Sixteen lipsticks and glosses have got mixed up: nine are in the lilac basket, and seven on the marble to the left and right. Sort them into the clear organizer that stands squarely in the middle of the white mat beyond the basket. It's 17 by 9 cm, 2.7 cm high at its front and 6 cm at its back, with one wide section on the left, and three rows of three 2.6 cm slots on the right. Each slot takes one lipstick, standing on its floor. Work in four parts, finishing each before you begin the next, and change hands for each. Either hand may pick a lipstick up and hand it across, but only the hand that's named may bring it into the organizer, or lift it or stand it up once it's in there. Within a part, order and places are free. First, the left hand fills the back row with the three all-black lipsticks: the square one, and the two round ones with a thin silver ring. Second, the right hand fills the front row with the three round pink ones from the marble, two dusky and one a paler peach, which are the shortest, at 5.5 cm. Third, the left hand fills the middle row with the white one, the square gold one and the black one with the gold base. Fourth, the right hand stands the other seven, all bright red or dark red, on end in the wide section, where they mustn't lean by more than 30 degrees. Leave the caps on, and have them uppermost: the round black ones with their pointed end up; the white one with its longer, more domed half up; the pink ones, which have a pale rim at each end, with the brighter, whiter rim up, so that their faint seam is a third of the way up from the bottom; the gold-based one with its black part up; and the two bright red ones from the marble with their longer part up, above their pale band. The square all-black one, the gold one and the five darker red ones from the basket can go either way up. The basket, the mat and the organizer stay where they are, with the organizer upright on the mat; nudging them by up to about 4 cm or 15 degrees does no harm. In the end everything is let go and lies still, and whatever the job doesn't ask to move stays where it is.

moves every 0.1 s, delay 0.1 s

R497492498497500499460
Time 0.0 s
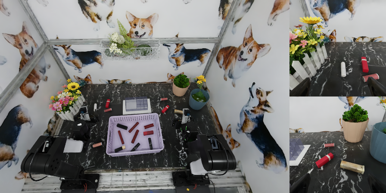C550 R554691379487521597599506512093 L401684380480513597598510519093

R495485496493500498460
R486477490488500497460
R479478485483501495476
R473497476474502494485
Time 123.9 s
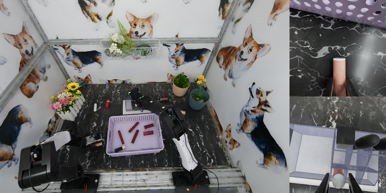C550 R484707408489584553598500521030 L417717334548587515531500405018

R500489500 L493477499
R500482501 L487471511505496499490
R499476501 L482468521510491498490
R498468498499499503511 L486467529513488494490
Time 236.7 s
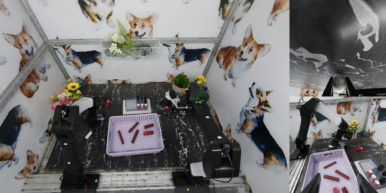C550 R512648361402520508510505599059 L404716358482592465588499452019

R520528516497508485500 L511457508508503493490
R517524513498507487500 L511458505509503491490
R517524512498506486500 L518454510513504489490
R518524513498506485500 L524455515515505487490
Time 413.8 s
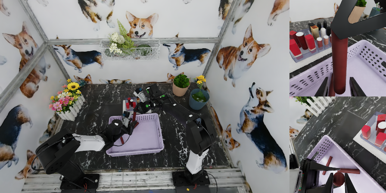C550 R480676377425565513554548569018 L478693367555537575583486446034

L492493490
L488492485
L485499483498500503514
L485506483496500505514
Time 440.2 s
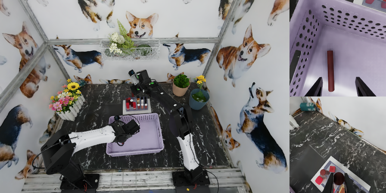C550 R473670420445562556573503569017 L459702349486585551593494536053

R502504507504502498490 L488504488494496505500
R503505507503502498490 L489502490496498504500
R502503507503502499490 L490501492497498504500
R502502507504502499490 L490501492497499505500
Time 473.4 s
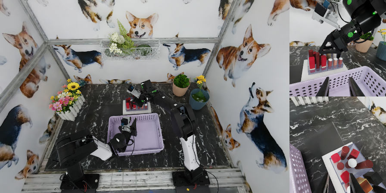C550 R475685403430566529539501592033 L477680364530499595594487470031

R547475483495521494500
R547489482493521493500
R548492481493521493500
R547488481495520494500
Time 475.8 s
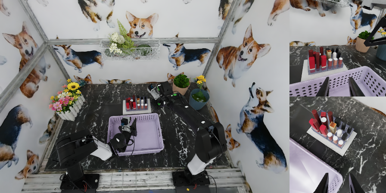C550 R509674388461579548577500563033 L477680364530499595594487470031

hold
R499498501
R499498501
R499498502
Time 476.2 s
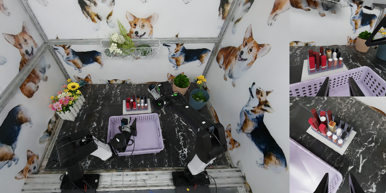C550 R510674388462579547578500563033 L477680364530499595594487470031

R499498502
R499498502
R499498501
hold
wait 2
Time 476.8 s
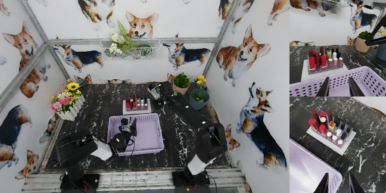C550 R510673388462579548578500563033 L477680364530499595594487470031

hold
hold
hold
hold
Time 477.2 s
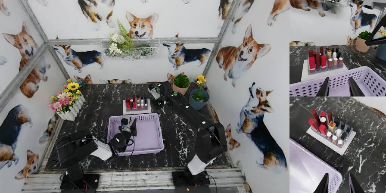C550 R510673388462579548578500563033 L477680364530499595594487470031

hold
hold
hold
hold
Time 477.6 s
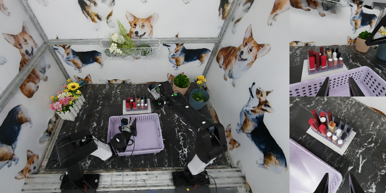C550 R510673388462579548578500563033 L477680364530499595594487470031

hold
hold
hold
hold
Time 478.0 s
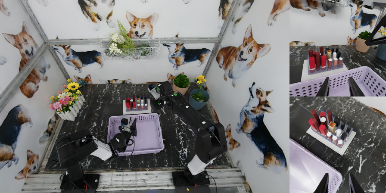C550 R510673388462579548578500563033 L477680364530499595594487470031

done
